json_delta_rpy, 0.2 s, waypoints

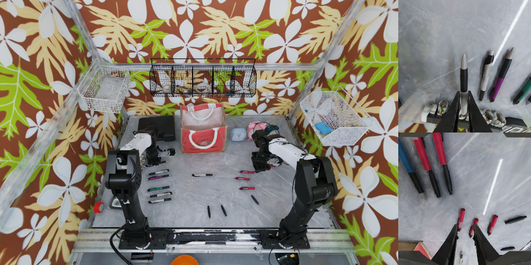R 316 -240 61, -2 1 -100, -100 -9 2, 29. L 364 300 42, 0 0 -100, -97 -24 -1, 10. Camera -105 63 901, 62 0 -78, 0 -100 0

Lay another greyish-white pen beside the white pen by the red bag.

{"right": {"position": {"x": -29.9, "y": 39.4, "z": -3.1}, "rotation": {"roll": -0.4, "pitch": -0.4, "yaw": -9.4}, "grip": 0.32}, "left": {"position": {"x": -28.6, "y": -38.4, "z": 27.5}, "rotation": {"roll": 0.0, "pitch": 0.8, "yaw": -2.4}, "grip": 0.00}}
